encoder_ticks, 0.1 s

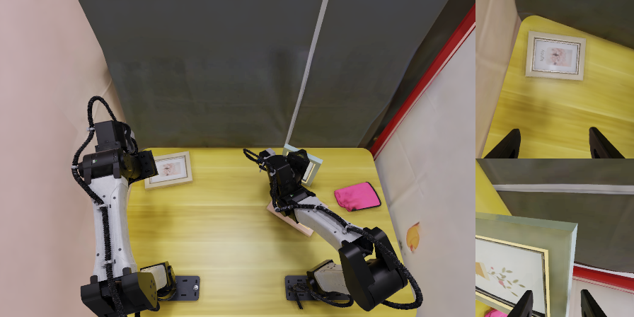R joints 28 78 39 4 52 -62, 362 -187 167, 82 -45 -34, 30 -16 94, 43. L joints 14 73 82 -73 7 -5, 280 280 246, 45 -1 -89, 27 -95 15, 61. Camera -108 13 966, 51 0 -86, 0 -100 0
2368,2930,2494,2099,2639,1341,43,2207,2882,2981,1223,2125,1988,61

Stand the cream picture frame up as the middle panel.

2403,2902,2497,2040,2669,1376,44,2193,2911,2935,1284,2104,1801,58
